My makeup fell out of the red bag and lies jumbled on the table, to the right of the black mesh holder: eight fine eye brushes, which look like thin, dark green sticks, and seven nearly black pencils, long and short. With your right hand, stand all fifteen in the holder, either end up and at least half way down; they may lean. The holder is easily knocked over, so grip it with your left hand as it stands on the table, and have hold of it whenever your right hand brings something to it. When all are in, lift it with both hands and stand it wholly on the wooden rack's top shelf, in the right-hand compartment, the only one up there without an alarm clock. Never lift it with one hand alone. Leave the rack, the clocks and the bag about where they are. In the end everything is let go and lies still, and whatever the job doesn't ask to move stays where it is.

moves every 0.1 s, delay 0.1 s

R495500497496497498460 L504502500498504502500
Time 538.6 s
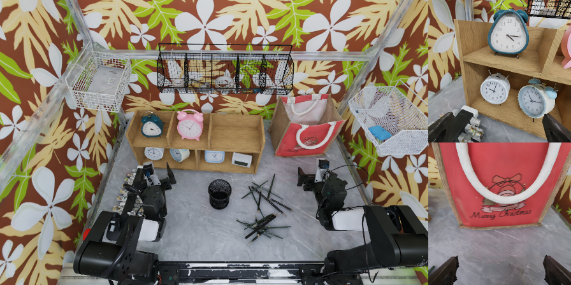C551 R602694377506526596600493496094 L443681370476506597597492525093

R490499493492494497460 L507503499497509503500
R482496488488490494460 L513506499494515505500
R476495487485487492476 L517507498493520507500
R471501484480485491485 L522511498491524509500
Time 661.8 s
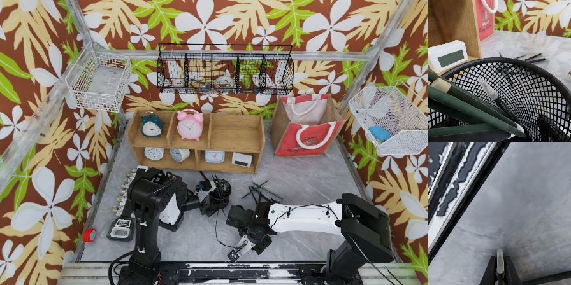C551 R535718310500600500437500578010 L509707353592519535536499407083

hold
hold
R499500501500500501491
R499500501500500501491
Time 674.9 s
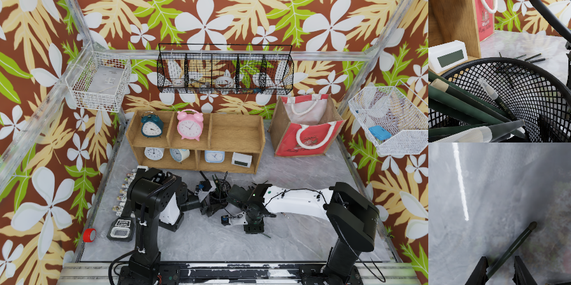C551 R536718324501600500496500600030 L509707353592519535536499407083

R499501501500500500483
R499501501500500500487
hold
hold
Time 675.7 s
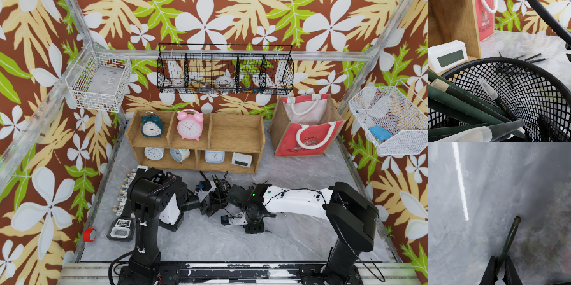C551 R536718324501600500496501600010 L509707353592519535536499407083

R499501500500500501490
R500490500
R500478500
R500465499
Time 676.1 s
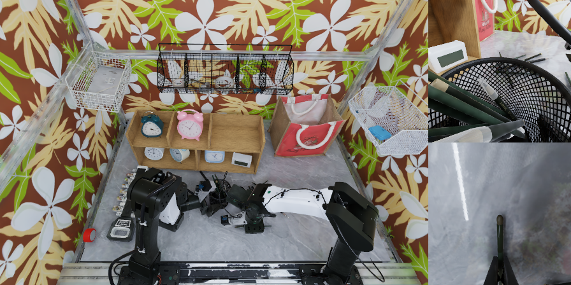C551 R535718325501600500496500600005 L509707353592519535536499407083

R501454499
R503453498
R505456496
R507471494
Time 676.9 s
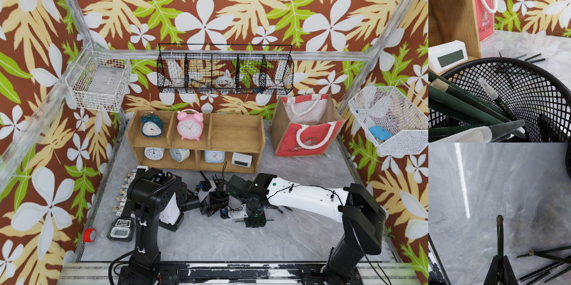C551 R535705325502600499496501600005 L509707353592519535536499407083

R502488498
R501490498
R500493499
R499497499
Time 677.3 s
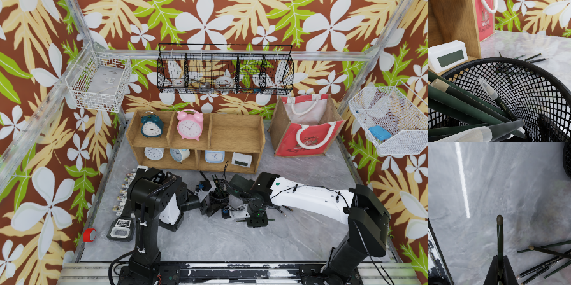C551 R536703325501600500496500600005 L509707353592519535536499407083

hold
hold
hold
R495494503501502505496
R491488507502504509496
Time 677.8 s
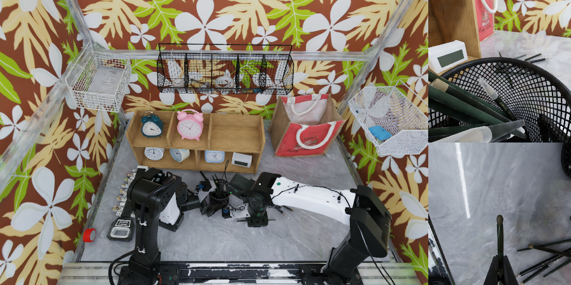C551 R536702325501600500496500600005 L509707353592519535536499407083

R486478513504506516496
R482472518505509521496
R480469522506511525496
R478469522506511526496
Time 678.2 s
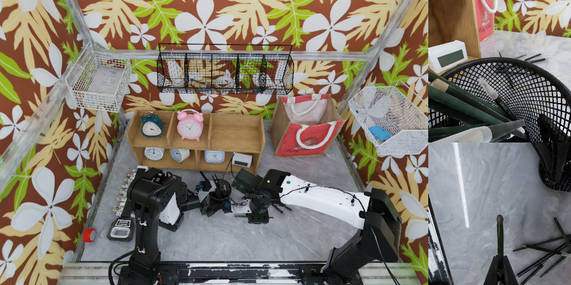C551 R533695327487599503500497600005 L509707353592519535536499407083

R476471522505511526496
R477474521505511525496
R478475521504511525496
R478474521504511526496
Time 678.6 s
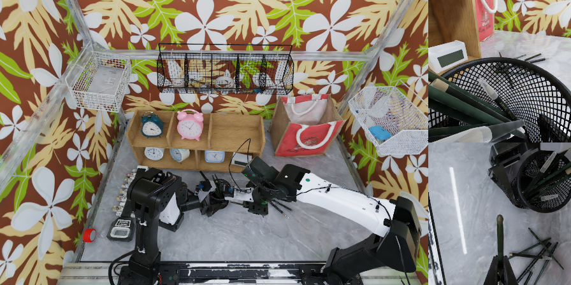C551 R527684333464592512511492599005 L509707353592519535536499407083

R476471523505511527496
R475469524505511528496
R475468525506511528496
R475467526506511528496
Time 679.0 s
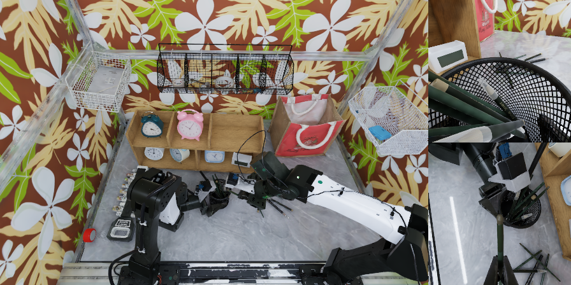C551 R522676337445581520523492597005 L509707353592519535536499407083

R475465527506511529496
R474464528507511529496
R468469531507511529496
R463474534507511529496
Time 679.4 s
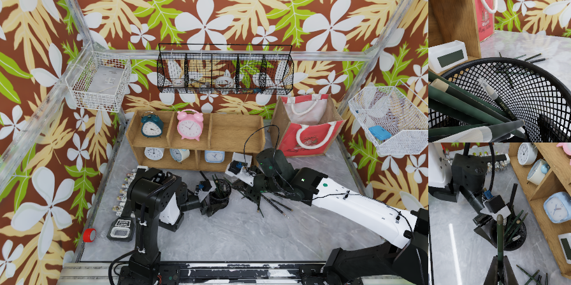C551 R516668343430565530534494594005 L509707353592519535536499407083

R460487535507510527496
R459502536506510524496
R469519527505508518496
R480526520505507515496
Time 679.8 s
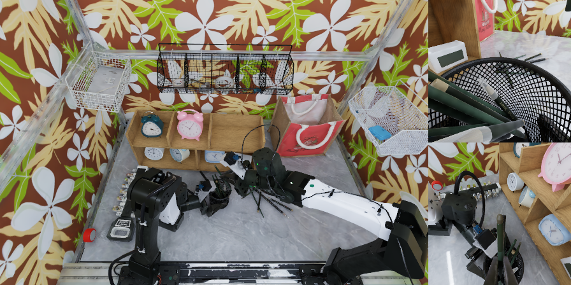C551 R506667351421548538542499591005 L509707353592519535536499407083

R492529514505506512496
R497530511506505510496
R498520510506504508496
R500521509505503507496
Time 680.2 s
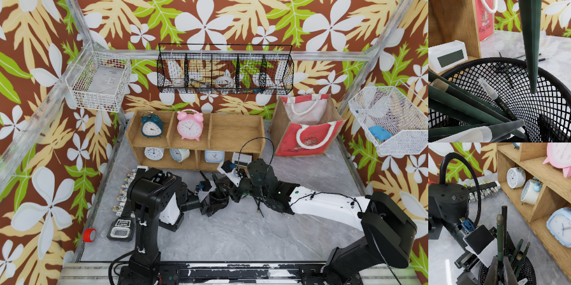C551 R503680352419544539544501590005 L509707353592519535536499407083

R501524509505503507496
R503528508504504505496
R503529506503503504496
R502514507504503505496
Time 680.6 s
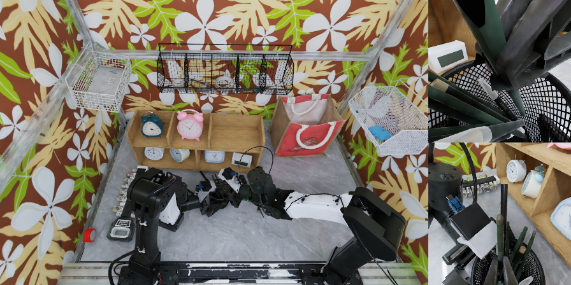C551 R504689352419542541545501589005 L509707353592519535536499407083

R501506506504503504496
R501504505502502503516
R501504505502502502516
R501504505502502502513
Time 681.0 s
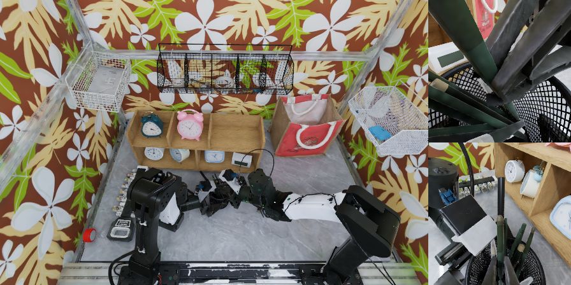C551 R504690353418539542545500589013 L509707353592519535536499407083

R501504504502502502500
R502504504501502502500
R502500504501502502500
R510490499500502500500
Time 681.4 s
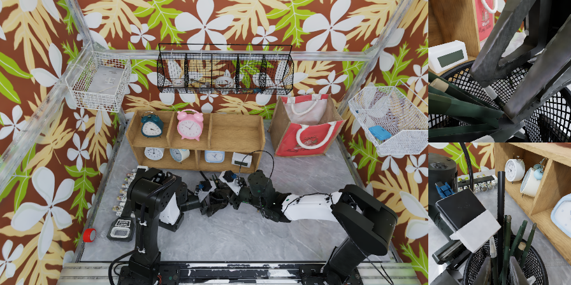C551 R504692353418539542546500589020 L509707353592519535536499407083

R518483493499502498500
R531479488496502493500
R539476487495502491500
R533487489494501490500
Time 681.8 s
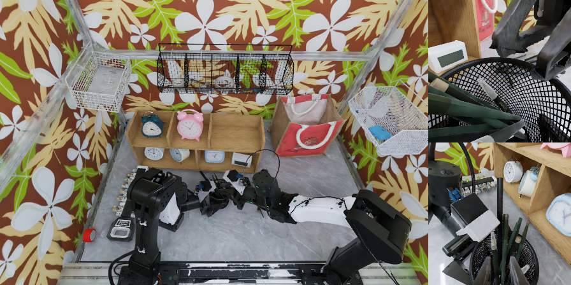C551 R509686351419539543547500588020 L509707353592519535536499407083

R537506490490500484511
R541520491487499479511
R533516493489498482506
R533508493490497483500
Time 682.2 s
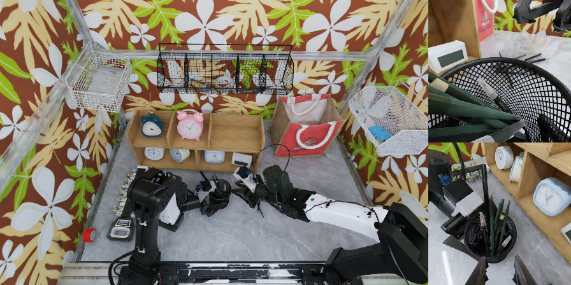C551 R521687351427552543551501586030 L509707353592519535536499407083

R535508493489497482500
R531506492490496485500
R536508493489497484500
R538510490488496482500
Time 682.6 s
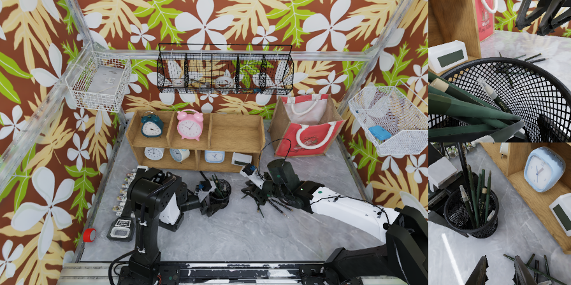C551 R531690352437567539553500585030 L509707353592519535536499407083

R532506491489496485500
R535508491488496483500
R539513489486496481500
R534513490487497483500
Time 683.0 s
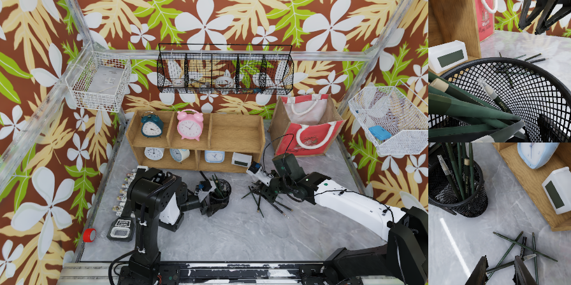C551 R541692353448579533553500585030 L509707353592519535536499407083

R537515489486497481500
R540515489486497480500
R533511490488497483500
R532513491487498482500
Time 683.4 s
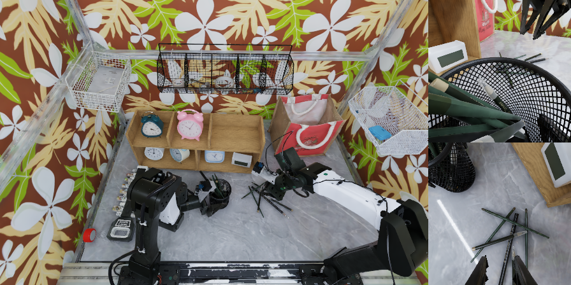C551 R551697353462589524554501584030 L509707353592519535536499407083

R527514490487497481500
R523512491488498483500
R522512490488498483500
R520509490489499485500
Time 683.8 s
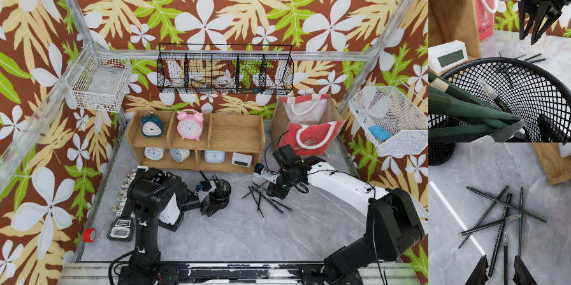C551 R557702353476596515554500584030 L509707353592519535536499407083

R518508492490499486500
R517507491490499487500
R513503490492499490500
R512501491493499491500
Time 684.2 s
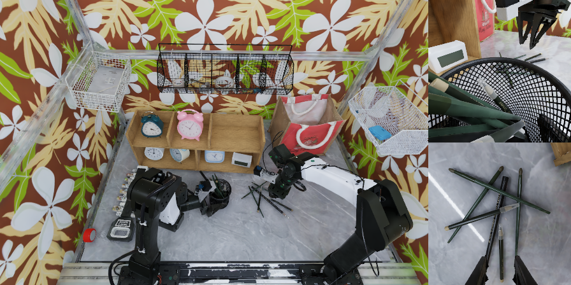C551 R561706354487599509554500584030 L509707353592519535536499407083

R511501491493499491500
R512502492492499490500
R512504491491499490500
R510502490492499492500
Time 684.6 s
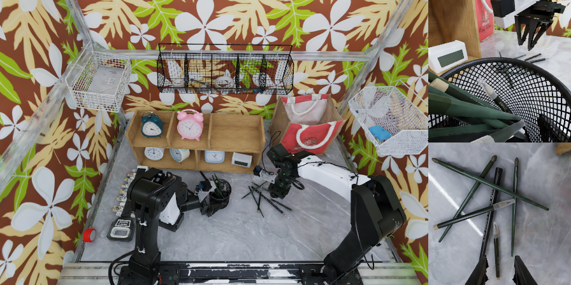C551 R563707355494600506555498584030 L509707353592519535536499407083

R508498489493499494500
R507496489494499496500
R505495490495499497500
R505495490495499497500
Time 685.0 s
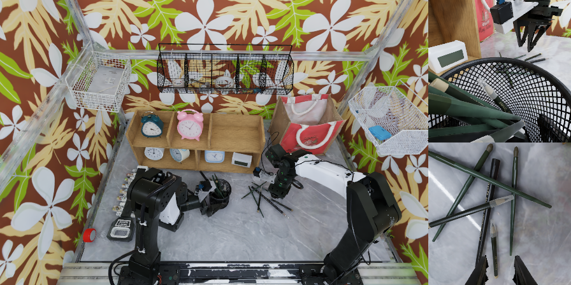C551 R564709355498600504555498584030 L509707353592519535536499407083

R505495490495499497500
R504496490495499498500
R504498491496499498500
R503499493497499499500
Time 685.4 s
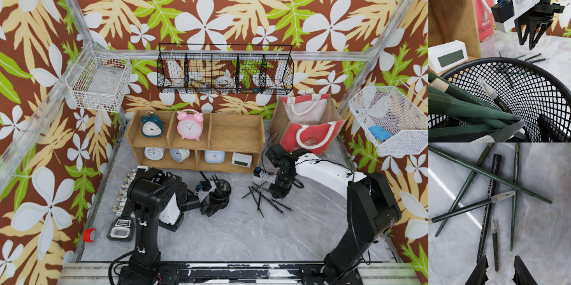C551 R564708353499600501555499584030 L509707353592519535536499407083

R501500496
hold
hold
hold
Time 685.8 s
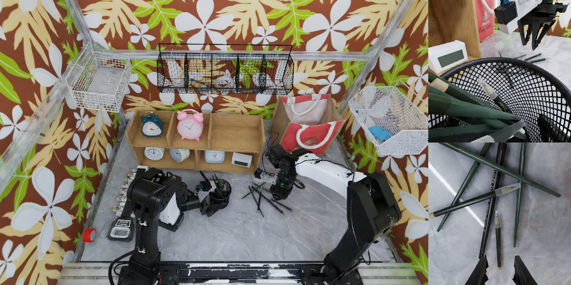C551 R565707352500600499554501584030 L509707353592519535536499407083

hold
R499504500500500500488
R499508500500500500488
R499511500500500500493
